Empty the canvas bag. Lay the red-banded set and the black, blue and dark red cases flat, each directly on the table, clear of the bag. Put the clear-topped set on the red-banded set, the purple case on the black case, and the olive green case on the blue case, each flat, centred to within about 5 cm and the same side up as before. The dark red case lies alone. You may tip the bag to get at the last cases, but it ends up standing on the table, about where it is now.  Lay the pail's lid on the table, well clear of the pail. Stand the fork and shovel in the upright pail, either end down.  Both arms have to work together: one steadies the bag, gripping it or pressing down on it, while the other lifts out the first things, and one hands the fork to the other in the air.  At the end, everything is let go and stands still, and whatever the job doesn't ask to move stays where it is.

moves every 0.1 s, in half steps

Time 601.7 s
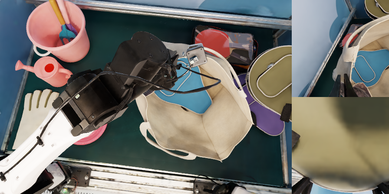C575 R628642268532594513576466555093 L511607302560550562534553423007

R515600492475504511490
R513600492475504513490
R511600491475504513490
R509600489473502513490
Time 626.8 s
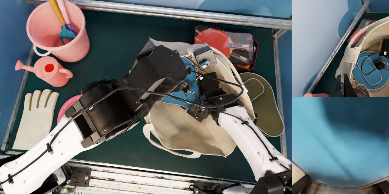C575 R556687292512595528558470576097 L511605301547548574544560433007

R504516501
R504516500
R504516500
R504516500
R504516500
R504514500
R504514500
R504514500
R504514500
R504516500
R504514500
R504514500
R504514500498504498460
R504514500498504498460
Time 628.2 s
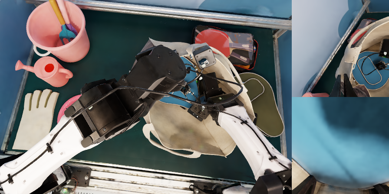C575 R555687291511596526558472577083 L511606301547548574545560433007

R509512505501504496460
R509510507501504496460
R509510507501504496460
R508494499501504496490
R507480495501504496490
R507464489501504496490
R506450483501504496490
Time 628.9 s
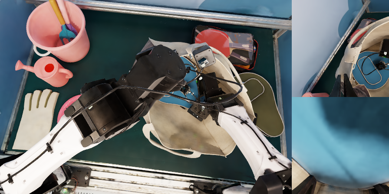C575 R555687291511596526558473577083 L511606301547548574545559433007

R508438481501504496490
R506428481503504496490
R500432498510504499490 L499496504
R495436511514502500490 L495494509504496501494
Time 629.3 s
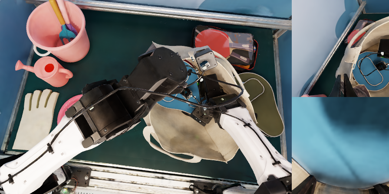C575 R557686285514597518558477578082 L512607299549550571543558430007

R495442523518504502490 L493492511504494501494
R491444527521502504490 L491492511504494501494
R492444529521502504490 L491492511504494501494
R492444529523502503490 L491492511504494501494
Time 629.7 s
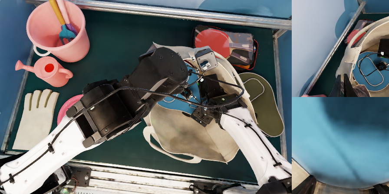C575 R557684284515597518558477578082 L513607300549550571543558430007

R492448529521502504490 L491492511504494501494
R491464527519502504490 L491492509504494500494
R491484521511502505490 L493492505504496500494
R492500513506500503490 L494490503
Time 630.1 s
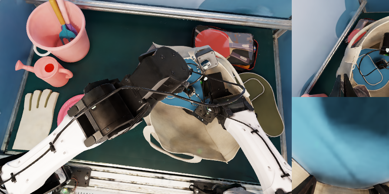C575 R558678286515596524559472576082 L513607300548550572543558431007

R491502511 L494490503
R493502509 L494490503
R495504507 L496492502
R498504502 L496492502
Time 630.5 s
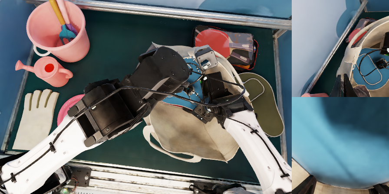C575 R557678288514595527559470575082 L512607300547550573543559432007

R498506500 L498492502
R500506498 L498492500
R501506496 L498492500
R501506496 L498492500
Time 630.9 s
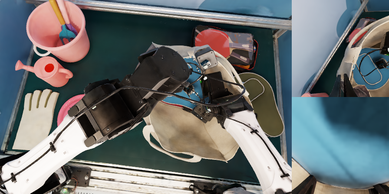C575 R557678288514595527559470575082 L512607300547550573543559432007

R501506496 L500492500
R501506496 L500492498
R501506496 L498492498
R501506496 L500492498
R495486472498496500490 L500496498
R488466451500490502490 L500500498
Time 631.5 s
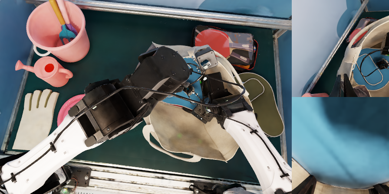C575 R557678288514595527559470575082 L512607301547549573543560432007

R488464455500490502490
R493438461504492501490 L500502498
R500424468506496499490 L502504500
R502412466506496497490 L502506500
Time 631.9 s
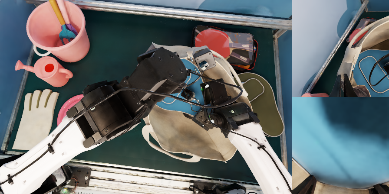C575 R555671281513595528556470577082 L512607300547549574544560433007

R501420478506496499490 L504506500
R509414475503500492490 L504506500
R518416468498504484490 L506504499
R524418463496506480490 L506506499
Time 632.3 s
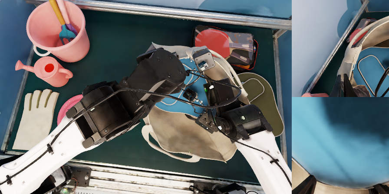C575 R555660278515594530554467577082 L511607300547548574544560433007

R529410460496508470490 L506506499
R535408455497512460490 L506506499
R532424462498510464490 L504504500
R534438466499510458490 L504506500
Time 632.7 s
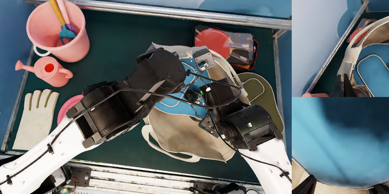C575 R556647274528591531551459576082 L511607300547548574544560433007

R537450469498510450490 L506504499
R533454476505506441490 L504504500
R530456482513502440490 L504504500
R531454490523500443490 L504504500
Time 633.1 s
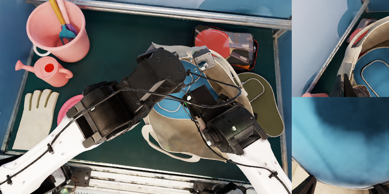C575 R556644271547582533539447575082 L511607300547548574544560433007

R532452500531498444490 L504504500
R529448503534494445490 L504504500
R527440503536490445490 L504504500
R526428501536484447490 L504504500
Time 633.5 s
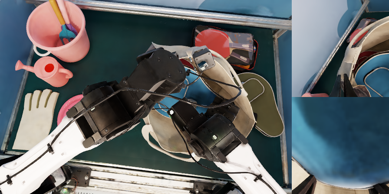C575 R557641271562564546520431570082 L511607300547548574544560433007

R528420499534480447490 L504504500
R526410495530476448490 L504504500
R524402495526472446490 L504504498
R519392492520470449490 L504504500
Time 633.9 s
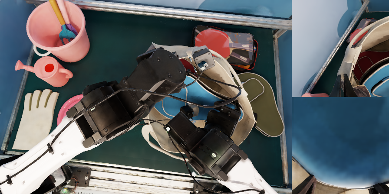C575 R559633269566545561496422562082 L511607301547548574544560433007

R517384488514470454490 L504504500
R515400490512478464490 L502504500
R516398484507478471490 L502504500
R520392479503476475490
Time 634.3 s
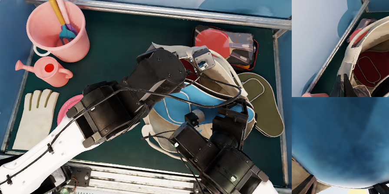C575 R560622267562535570477423559082 L511607301547548574544560433007

R518408482504480481490 L504504500
R527406476506482485490 L502502500
R533408476506482485490
R535402474506482487490
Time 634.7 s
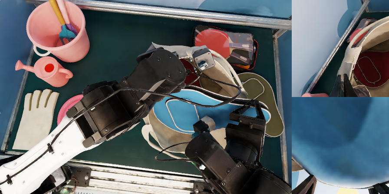C575 R563613264556533576468424557082 L511607301547548574544560433007

R541410473505482489490 L502502500
R543426475503484492490 L502502498
R544444480503484494490
R543448487506484497490
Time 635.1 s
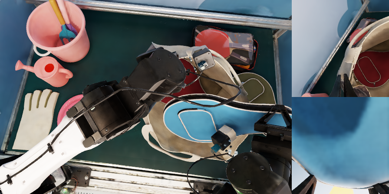C575 R571602259549531582461424552082 L511607301547548574544560433007

R541446493510484503490
R538444499515484508490
R533444510520486512490
R528442515524486513490
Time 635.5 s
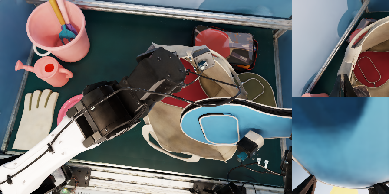C575 R581595256547529584466419547082 L511607301547548574544560433007

R521444522528486515490
R517442524530486516490
R519436520533488520490
R520430516535488522490
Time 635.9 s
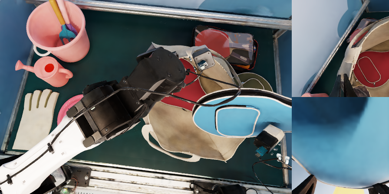C575 R588592257546526585474413541082 L511607301547548574544560433007

R521434507533490520490
R520436502529492521490
R520444498525494521490
R522450497519496520490
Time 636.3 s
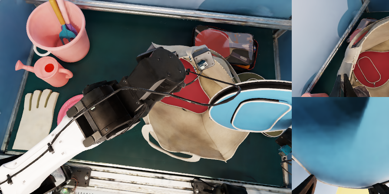C575 R595587256548523585485407534082 L511607301547548574545559433007

R512462499514494516490
R508470499510494513490
R504476500507496511490
R507474495507500509490
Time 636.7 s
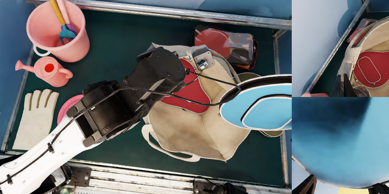C575 R598584256547525585491406533082 L511607301547548574545559433007

R509474495509502507490
R511476493507502507490
R511476493507504507490
R511474493507504505490
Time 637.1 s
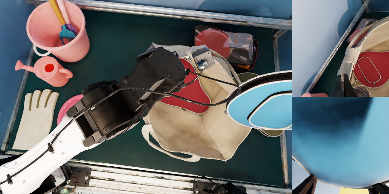C575 R601583255548527584495406533082 L511608301547548574545559433007

R507478495507502505490
R503480496506502503490
R498480496508500501490
R496480497508500501490
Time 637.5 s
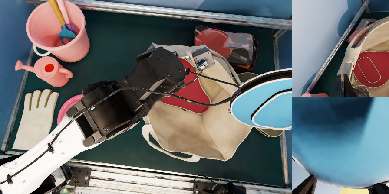C575 R602583255548528583498406534082 L511608301547548574545559433007

R496480497508500499490
R496480497508500499490
R498480496508500499490
R498482496506500499490
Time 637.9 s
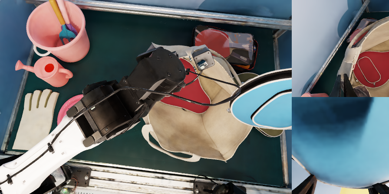C575 R602582255548527584498405532082 L511608301547548574545559433007

R500488498
R500492500
hold
hold
R531498492497510504490
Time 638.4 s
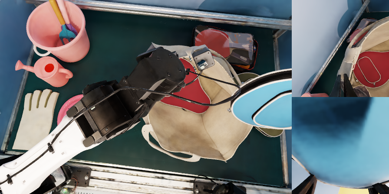C575 R602580255548526584498405530082 L511608301547548574545559433007

R561496484493520511490
R582506482488526518490
R581526486483524522490
R575550489479520525490
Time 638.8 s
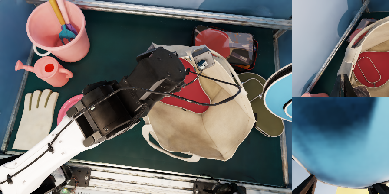C575 R615578252560531574508406532081 L511608301547548574545559433007

R569560485481520523490
R567564486482520520490
R562562482484522514490
R564564480485524510490
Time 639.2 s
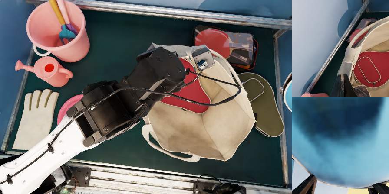C575 R626585251565541564521410537081 L511608301547548574545559433007

R562576478483524510490
R558576477483524506490
R544582479482522504490
R532584478480518502490
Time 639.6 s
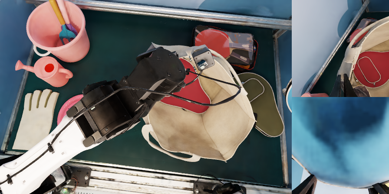C575 R634598249568551553531415543081 L511608301547548574545559433007

R521578475482516500490
R513574474482514498490
R509578475480512498490
R505582473478510501490
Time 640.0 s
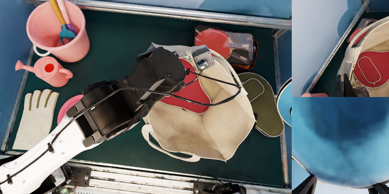C575 R636612245570558542537420547081 L511608301547548574545559433007

R503582471476508501490
R499584472474506503490
R494584470474504505490
R490584467473502507490
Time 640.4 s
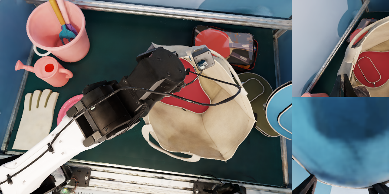C575 R636625241569565533543427554081 L511608301547548574545559433007

R486586465471500510490
R485586462471500512490
R481588460469498514490
R479590456469498514490
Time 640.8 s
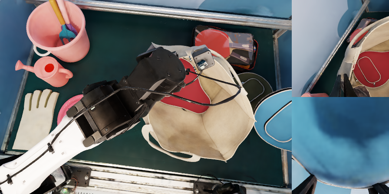C575 R634637237564573525548437561081 L511608301547548574545559433007

R474590453470498516490
R468590452470496518490
R466588450468496520490
R459588449468494522490
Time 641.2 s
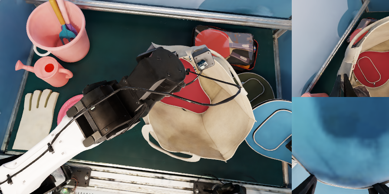C575 R631649232558580517552448568081 L511608301547548574545559433007

R453592447467494524490
R447594446467492528490
R443594447467492530490
R441592449467494530490
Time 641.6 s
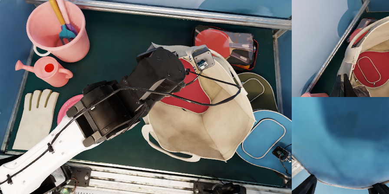C575 R626660227550586508556461573081 L511608301547548574545559433007

R439592449468494532490
R442590455469496530490
R445590460471498530490
R450594472474500531490
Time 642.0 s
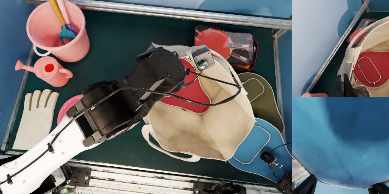C575 R621672222540592499560475576081 L511608301547548574545559433007

R455596481476504531490
R461594491479504529490
R465584494481504527490
R471562492484504520490
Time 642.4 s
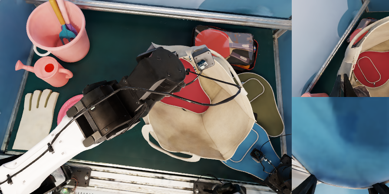C575 R618684223528596491564488576081 L511608301547548574545559433007

R470552486486502518490
R467546478488498516490
R463544474486496516490
R463542474486496516490
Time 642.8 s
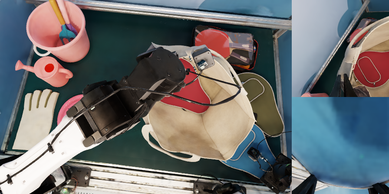C575 R618689223526596490566490575081 L511608301547548574545559433007

R465538476486496516490
R465536476486496516490
R465530476488494516490
R465530476488494516490
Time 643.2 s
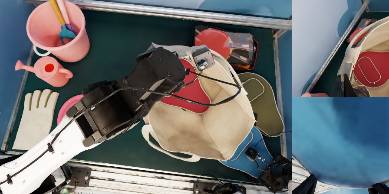C575 R617692223525596489566491575081 L511608301547548574545559433007

R467530476488494514490
R467532476488494516490
R467528476488494516490
R465526478488494516490
